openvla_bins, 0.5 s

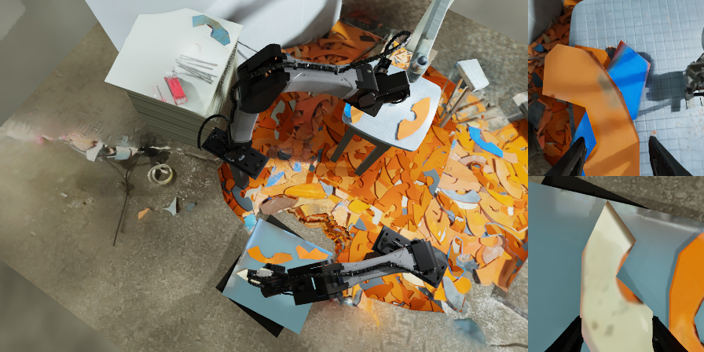R 0 389 1268, -51 14 85, 20 -94 27, 60. L 297 -228 971, 27 -19 94, 86 49 -15, 58. Camera 1420, 0 -28 -96

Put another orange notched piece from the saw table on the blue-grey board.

128 128 128 128 128 128 211 128 127 127 130 127 128 0
